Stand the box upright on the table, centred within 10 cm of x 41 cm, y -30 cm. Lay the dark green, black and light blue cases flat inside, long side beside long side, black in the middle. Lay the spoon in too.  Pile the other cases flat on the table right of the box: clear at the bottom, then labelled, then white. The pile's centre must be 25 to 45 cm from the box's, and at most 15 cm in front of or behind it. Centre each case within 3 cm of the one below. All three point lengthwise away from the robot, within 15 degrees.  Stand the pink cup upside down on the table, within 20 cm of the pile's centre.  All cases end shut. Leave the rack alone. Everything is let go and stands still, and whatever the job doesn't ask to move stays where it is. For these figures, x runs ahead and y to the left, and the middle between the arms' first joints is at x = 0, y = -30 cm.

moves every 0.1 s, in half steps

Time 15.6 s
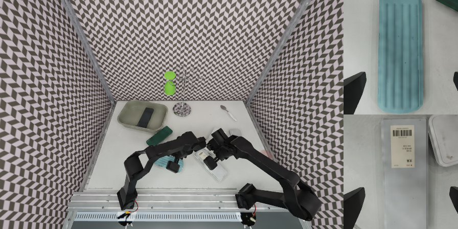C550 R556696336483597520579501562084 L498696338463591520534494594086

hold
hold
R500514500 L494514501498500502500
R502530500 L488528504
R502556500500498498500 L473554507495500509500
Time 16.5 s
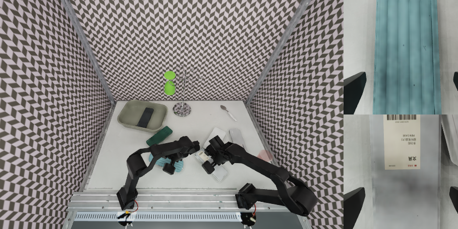C550 R557713336484597520578500562084 L491713340456588516534500594086

R500548500 L496550501
R500538500 L498538498
R500528500 L498528498
R500512500 L500514500
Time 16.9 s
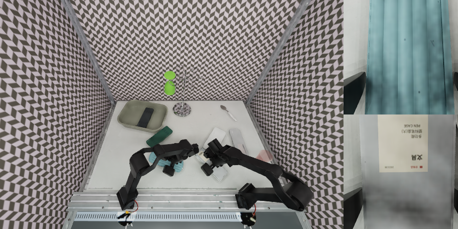C550 R557720336484597520578500562084 L491720340456588516534501594086

L500506500
R500500500500498500460 L500500500500500500460
R500500500500500500460 L498500498500500500460
R500500500500500500460 L498502500500500500460
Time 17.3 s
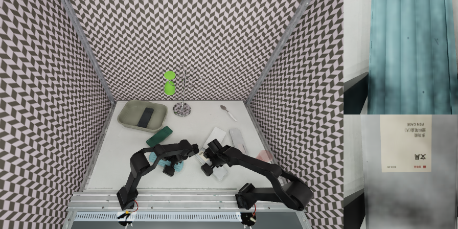C550 R557720336484597520578500563073 L491720340456588516534501594076

R500500502500500500460 L500500500500500500460
R500500500500500500460 L500500500500500500460
R500500500500500500460
R500488500 L498484498
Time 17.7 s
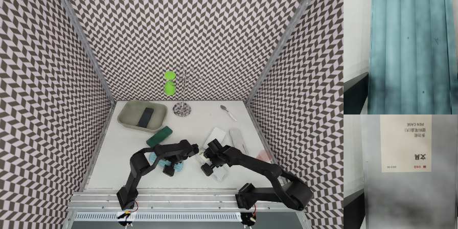C550 R557720336484597520578500562073 L491720340456588516534501594076

R502476500 L500468500
R500456500 L500436500
R500440500 L498416498
R500448500 L498426498
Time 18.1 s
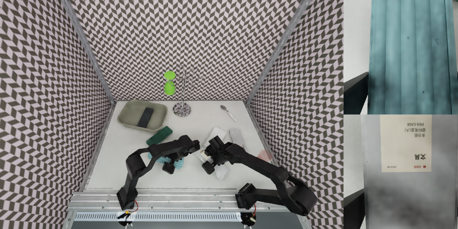C550 R557711336484597520578500562073 L491707340456588516534501594076

R498462500 L500448500
R498482500 L500474500
R500492502 L500490500
hold
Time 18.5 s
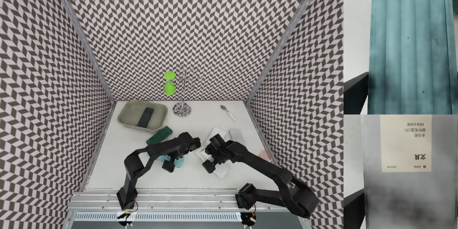C550 R557708336484597520578500562073 L491703340456588516534501594076

hold
hold
hold
R505500505 L492494515498506498490
R510500509500504500490 L487490529495512495490
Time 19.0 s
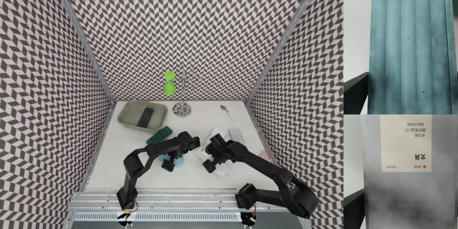C550 R558708336484597520578500562073 L490702341457589516536501593076

R525500516500510500490 L470478562492526489490
R534500523500512500490 L460468586489536486490
R548498532500518500490 L449460604487544484490
R555498537500518500490 L446458611487548482490
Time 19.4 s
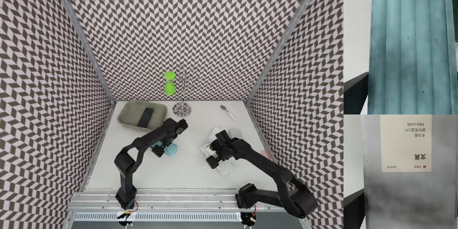C550 R565707341486597522584500554073 L482696359471594516559504581076

R564498544500522500490 L440462614487550484490
R566500546500524500490 L438466612490550488490
R569498549502524500490 L435476608494550491490
R569498547500524500490 L430484605497550492490
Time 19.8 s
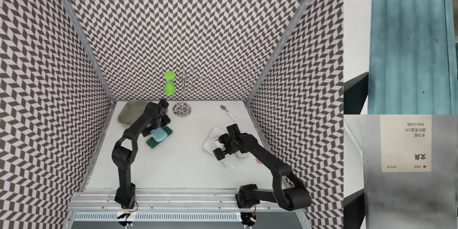C550 R579707351490597524592500539073 L469690381486598517583502556076

R571498547500524500490 L422494604504550497490
R569498549500524500490 L418498603508548499490
R569498549502524500490 L413508600512550502490
R569498549502524500490 L411514598517550503490
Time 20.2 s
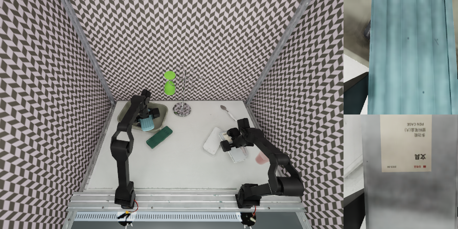C550 R593707360494597525597500523073 L452692401495597526597498524076

R569498547500524500490 L409520596519548505490
R568498545500524500490 L407524597521548507490
R562498540500522500490 L406524593523548506490
R553500536500520502490 L411524588523546506490
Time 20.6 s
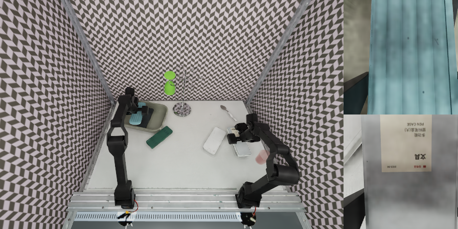C550 R606707369498597526600500508073 L433697420504592540600500491076

R539502528500514502490 L432526568517536505490
R532504521500510500490 L451530549511526504490
R518516513500506500490 L478546526506514501490
R509526507 L490556514504506501490
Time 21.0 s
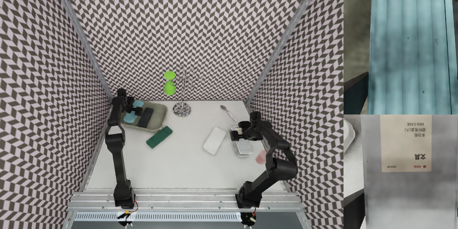C550 R611709373500596526600500501073 L425705428510589546597502475076

R502530502 L499556506
R502526500 L502546502
R500520500 L500534502
R498518500 L498532502
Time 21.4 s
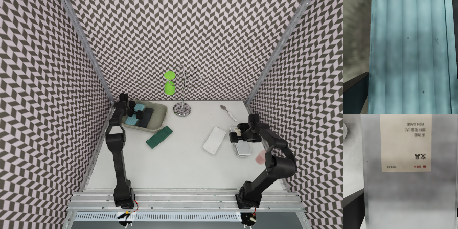C550 R611713373500596526600500501073 L425714429510588546597502475076

R500510500500502500514 L498520500500498498514
R500506500500500500513 L502508500500500498511
R500504498498500500513 L500498500500500500510
hold
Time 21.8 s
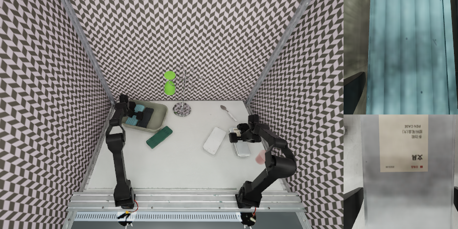C550 R611714373500596526600500501086 L425716429510588546597502475087

hold
hold
hold
R500488500 L500484500
R500474500 L502470498
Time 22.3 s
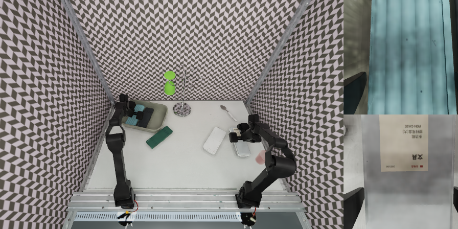C550 R611713373499597526600500501085 L425714429510588546597502475086

R498454500 L502442498
R496444499502502500500 L502426498
R481458493502506500500 L511440484498504500500
R465476488504512499500 L522458474500506500500
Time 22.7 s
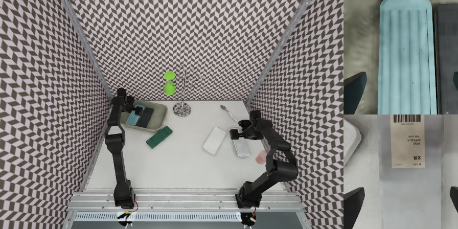C550 R610704373500596527600500499085 L426702428510588546597502475086

R438498478504520499500 L548484449498512500500
R420506473506526499500 L565494430496518501500
R403514468508530499500 L581498413496524501500
R397514465510534498500 L586498407496524501500
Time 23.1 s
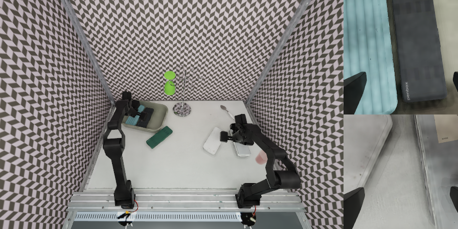C550 R595705367506595529599499483085 L437699415515589542593502464086

R392514463510534498500 L587496404496524501500
R392514463508534499500 L589496404496524501500
R392514463508534499500 L589496404498526500500
R392514463510534498500 L589496404498526500500
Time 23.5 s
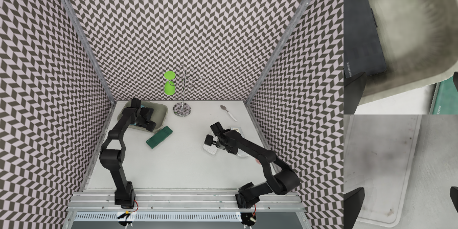C550 R570709359516593533591499458085 L457697393522590537585501447086

R405512465508530499500 L580498411496522501500
R416510472508528499500 L574498419496520501500
R442506481506520499500 L551498441498514500500
R462504488504512499500 L534500460498510500500
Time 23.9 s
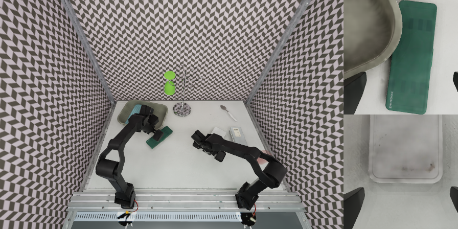C550 R556710354523591534582500443085 L469696380526591533577501437086

R485502494 L513500482
R494500499 L505500495
R500500500
hold
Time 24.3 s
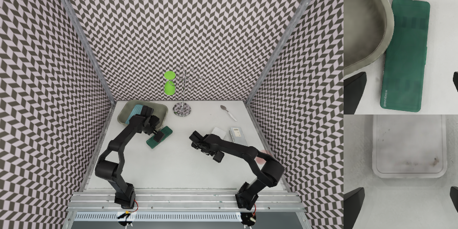C550 R554711353524591534581500442085 L471696378526591532576501435086

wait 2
R506508501 L497510496
R511514504 L493520495
R509530503 L487540492
R502540502 L482554491
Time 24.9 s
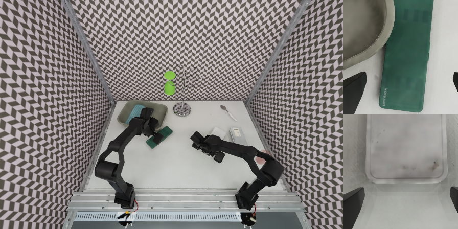C550 R556715354524591534581500442085 L469702376526591532577500436086

R503536504 L480562489
R505524507 L482560491
R513510514 L491554493
R516504522 L495548497500498500500
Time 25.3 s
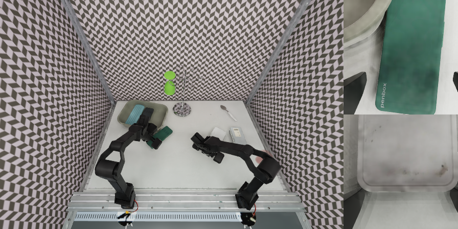C550 R557719356524591534581500442085 L466713375526591532577501436086

R516500524 L500538500
R514500520 L500536500
R511500514 L498528500
R508500513 L498522500
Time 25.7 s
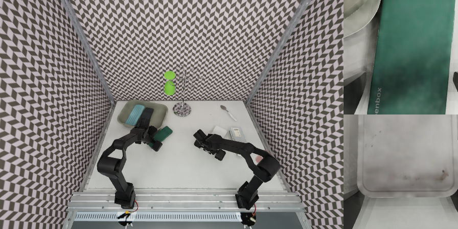C550 R560719360524591533581500442085 L466719375526591532577501436086

R506498511500500500476 L500512500
R506500509500500500476 L502504500
R503500506500500500480 L500502498498500500460
R500500502500500500481 L500500498500500500460
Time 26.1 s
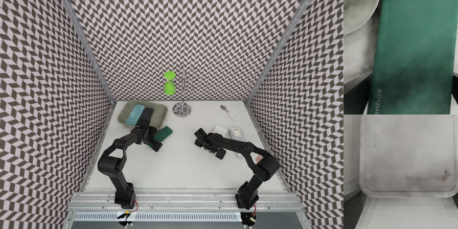C550 R561719361524591533581500442081 L466720375526591532577500436070

R500500500500500500481 L500500500500500500460
R500500500500500500481 L500500500500500500460
L500500500500500500460
L500500500500500500460
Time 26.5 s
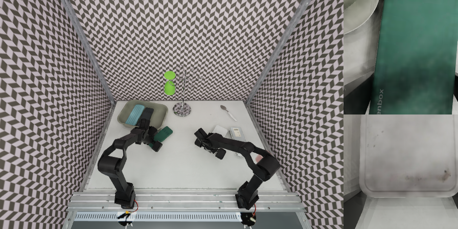C550 R561719361524591533581500442081 L466720375526591532577500436069

R500480500 L498484500
R500458500 L500466500
R500428500 L502436500
R500410500 L502416500
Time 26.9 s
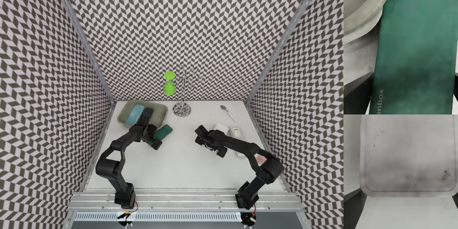C550 R561712361524591533581499442081 L466714375526591532577500436069

R500418500 L500426500
R500438500 L498448500
R500470500 L500474500
R500488502 L500488502
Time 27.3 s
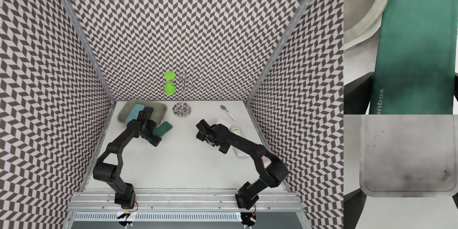C550 R561699361524591533581500442081 L466703374526591532577500436068

hold
hold
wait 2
R508498497500498500490 L502512500
R517500495500494500490 L504526497
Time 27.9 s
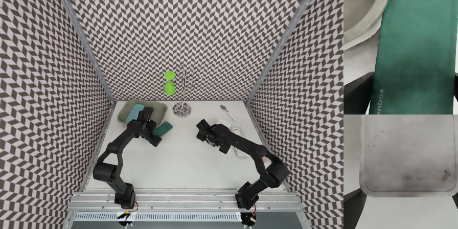C550 R562699361524591533582500443081 L466704374526591532577500436068

R539500491500486500490 L505536495
R553500487500482498490 L505538493
R572500482500476498490 L517526483
R582498480500472500490 L526514471
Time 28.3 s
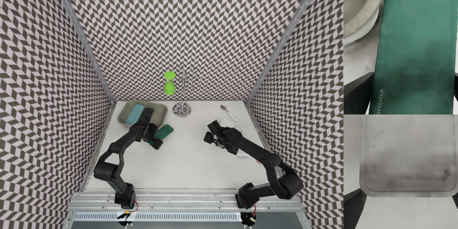C550 R573699358519591536589500454081 L469710372526591532577501436068

R588498479500468500490 L526492471
R590498479500468498490 L517476479
R589500477498468498490 L509450492
R590498479500468500490 L502434500
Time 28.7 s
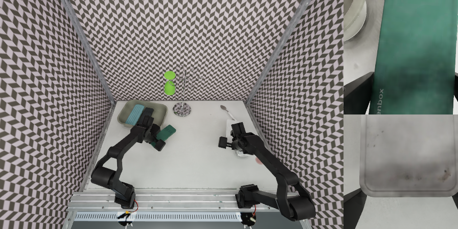C550 R589698354512591539596499472081 L472706369526591532577501436068

R585500478500468500490 L494444523500490498490
R584498480500470500490 L489466540500484498490
R570500482500476500490 L479488570500472498490
R559498486500480500490 L475498591497464496490
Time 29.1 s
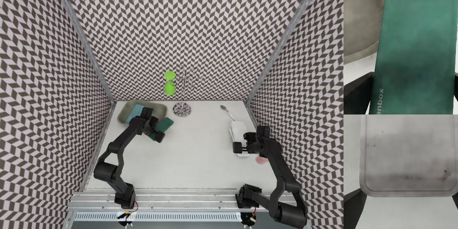C550 R607698350503591540600500494081 L469697380522591535585499447068

R537512490500486500490 L471504602497458494490
R525522494500490500490 L471502606499456496490
R510534496 L471502602497458496490
R502536500 L472502598497462496490
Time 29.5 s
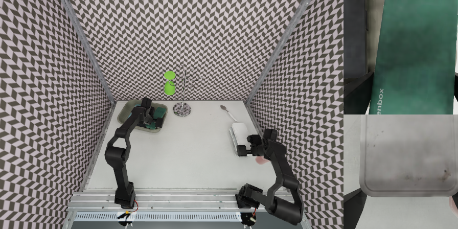C550 R612703349500591540600500500081 L464698401514591539597497475068

R498534500 L479502570499472496490
R500524502 L486502547500480498490
R500512500500500500514 L493504521498490500490
R500506500500500500505 L499502506
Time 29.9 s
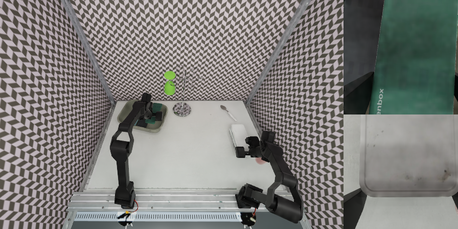C550 R612707349500591541600500500081 L461699409510591540599496487068

R500502500500500500505
hold
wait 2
R499506492 L502506498
R500512488 L501510496500502500490
